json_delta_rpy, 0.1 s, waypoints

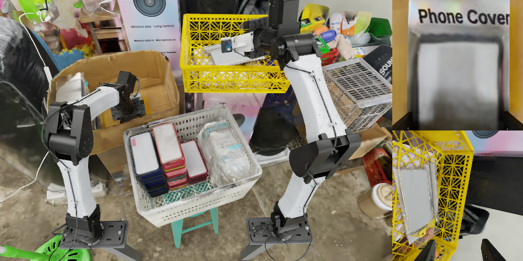R 484 -190 1103, 85 31 -42, 40 14 91, 50. L 471 241 741, 37 9 -92, 22 -97 0, 88. Camera -170 -26 1528, 57 -1 -82, -2 -100 0

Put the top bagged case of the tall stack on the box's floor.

{"right": {"position": {"x": 1.4, "y": 3.0, "z": -2.4}, "rotation": {"roll": 0.0, "pitch": 0.1, "yaw": 0.0}, "grip": 0.53}, "left": {"position": {"x": 10.6, "y": -0.1, "z": -21.1}, "rotation": {"roll": 0.4, "pitch": -3.1, "yaw": 1.0}, "grip": 0.82}}
